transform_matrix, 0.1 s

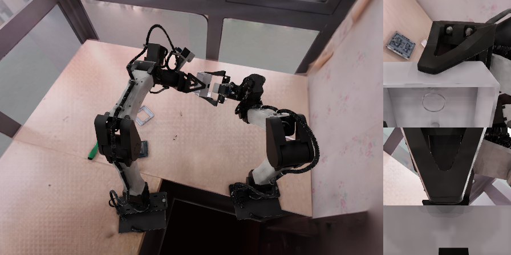R 365 -63 268, 36 93 7, 69 -31 66, 86. L 359 -39 281, -5 -94 -35, -73 -20 65, 94. Camera -142 23 865, 48 -3 -88, -10 -99 -2
right matrix: -0.634 0.686 0.358 0.365 0.189 -0.311 0.931 -0.063 0.750 0.658 0.068 0.268; gripper: 0.086
left matrix: 0.682 -0.730 -0.053 0.359 -0.290 -0.203 -0.935 -0.039 0.672 0.653 -0.350 0.281; gripper: 0.094

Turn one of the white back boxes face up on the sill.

right matrix: -0.650 0.686 0.326 0.362 0.168 -0.289 0.943 -0.061 0.741 0.668 0.073 0.271; gripper: 0.045
left matrix: 0.684 -0.727 -0.054 0.358 -0.294 -0.208 -0.933 -0.024 0.667 0.654 -0.356 0.281
